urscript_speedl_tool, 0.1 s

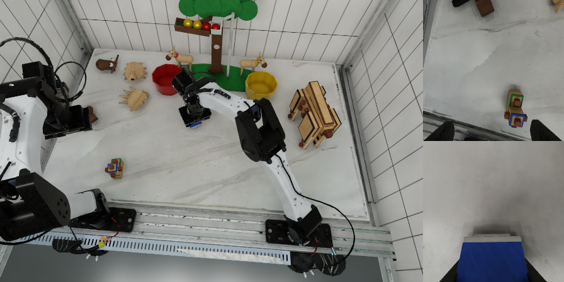R -62 826 541, -12 97 21, 90 1 43, 47. L -396 656 394, -6 97 23, 97 0 26, 74. Camera 847, 1 88 48, 100 -1 0

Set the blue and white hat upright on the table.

speedl(in_tool([0.002, -0.001, 0.011, -0.05, 0.08, -0.01]), a=5) # right
rq_move(249) # right
speedl(in_tool([0.000, 0.000, 0.000, 0.00, 0.00, 0.00]), a=5) # left
rq_move(51) # left
